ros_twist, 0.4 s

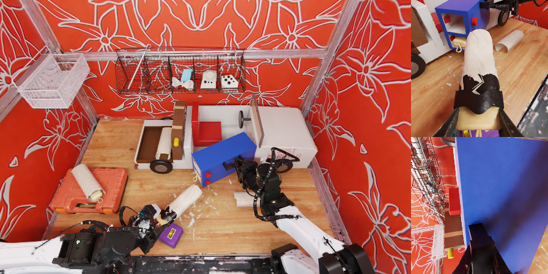R 332 -169 179, 85 44 -28, -25 -13 -96, 21. L 115 100 165, 63 -62 -47, -71 -70 -2, 42. Camera -127 -54 874, 65 1 -76, 0 -100 -1

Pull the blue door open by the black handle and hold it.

right_twist: {linear: {x: -0.026, y: -0.054, z: 0.011}, angular: {x: -0.01, y: -0.03, z: 0.42}}
right_gripper: {position: 0.000}
left_twist: {linear: {x: 0.001, y: 0.001, z: 0.000}, angular: {x: 0.00, y: 0.00, z: 0.00}}
left_gripper: {position: 0.000}
